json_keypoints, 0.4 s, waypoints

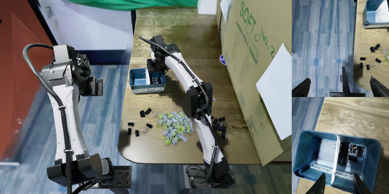R 526 19 157, 42 24 -87, 24 -96 -15, 41. L 267 280 321, 48 3 -88, 3 -100 -2, 92. Camera -149 42 866, 57 2 -82, 0 -100 -2
{"right": {"points": [475.5, -9.5, 262.1, 518.7, 48.8, 161.8, 533.6, -9.9, 152.8]}, "left": {"points": [209.6, 276.7, 426.3, 268.6, 224.3, 320.0, 265.1, 336.0, 321.7]}}

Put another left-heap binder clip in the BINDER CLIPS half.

{"right": {"points": [343.1, 98.4, 248.3, 377.2, 158.9, 144.1, 383.4, 89.1, 130.1]}, "left": {"points": [209.5, 276.7, 426.2, 268.6, 224.3, 320.0, 265.1, 336.0, 321.7]}}
